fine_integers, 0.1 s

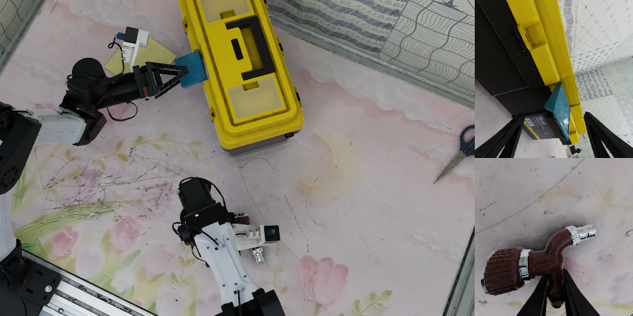R 236 -80 18, 6 -16 -98, -86 -50 3, 20. L 499 152 135, 66 -75 -4, -21 -24 95, 87. Camera 132 -153 1199, 23 11 -97, 42 -91 0
23573,-8038,1782,26229,-15010,2011,1988,49916,15156,13534,16427,3334,8047,8740

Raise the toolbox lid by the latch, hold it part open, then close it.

23526,-7964,4106,26321,-15037,1931,0,49848,14919,14110,17323,-1473,12342,8740
